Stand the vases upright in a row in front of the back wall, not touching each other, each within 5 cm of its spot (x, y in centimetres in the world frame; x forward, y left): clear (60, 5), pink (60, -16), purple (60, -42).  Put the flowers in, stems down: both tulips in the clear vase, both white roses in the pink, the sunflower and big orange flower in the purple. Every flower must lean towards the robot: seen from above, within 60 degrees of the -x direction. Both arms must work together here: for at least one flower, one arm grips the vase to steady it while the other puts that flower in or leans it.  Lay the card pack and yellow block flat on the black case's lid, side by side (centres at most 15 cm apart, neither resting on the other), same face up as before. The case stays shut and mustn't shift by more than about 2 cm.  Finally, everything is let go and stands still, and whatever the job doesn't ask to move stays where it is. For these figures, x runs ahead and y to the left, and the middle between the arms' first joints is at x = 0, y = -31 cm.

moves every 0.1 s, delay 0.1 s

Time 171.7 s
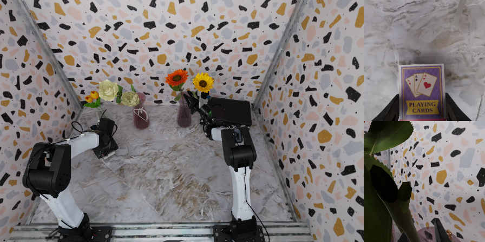C549 R510648425430468564569493572028 L406708379470589535577501564060

L528482496504495501490
L529483497504495501490
L530483497504495502490
L535484497504495502490
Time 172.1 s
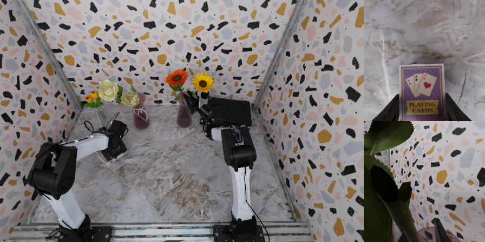C549 R510648425430468563569493572028 L417708376471589535577500564060

L529487497503496502490
L528491496502495502490
L529492494501494503490
L534492493501494503490
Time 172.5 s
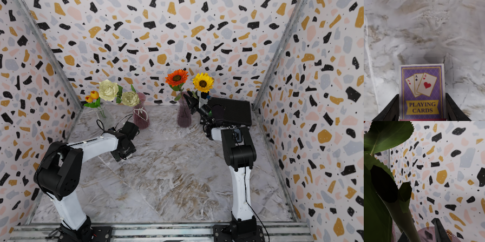C549 R510648425430468563569493573028 L429707374471588537577498563060

L529491494502496503490
L528490493502495503490
L527489493501495504490
L533489494502495504490
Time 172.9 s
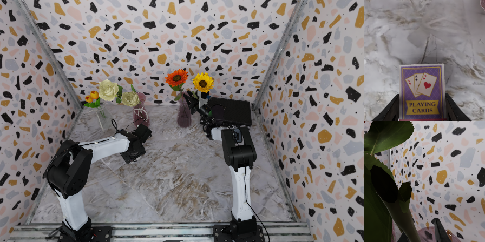C549 R510648425430468563569493573028 L441707372472588537577498563060

L526489494502496503490
L526489491501496503490
L526489491501495504490
L533488492501495504490
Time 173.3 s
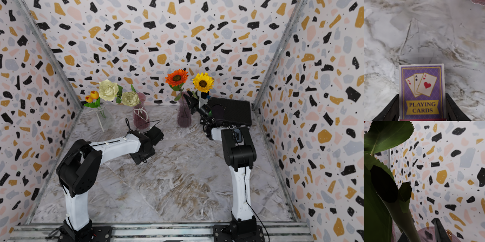C549 R510648425430468563569493573028 L453706371472588538577497564060

L526489491501496504490
L526489489500497505490
L524489489500496505490
L530489490500496505490
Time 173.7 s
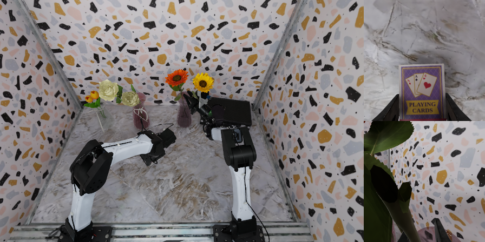C549 R510648425430468563569493573028 L466705369473589538577496564060

L521490490501497505490
L523491488501497505490
L523491487500497506490
L531492489501497506490
